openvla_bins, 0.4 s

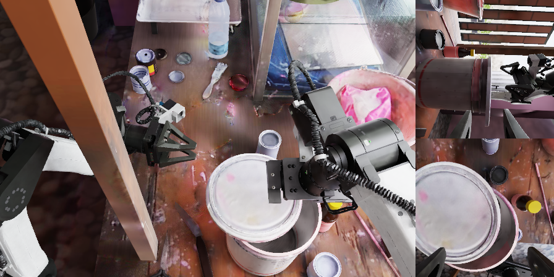R 161 88 659, -7 31 95, 100 1 7, 94. L -36 25 789, 97 21 -11, 3 -58 -81, 36. Camera 865, 0 -54 -84

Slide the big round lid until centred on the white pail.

60 105 161 131 93 50 254 69 83 145 128 84 69 97
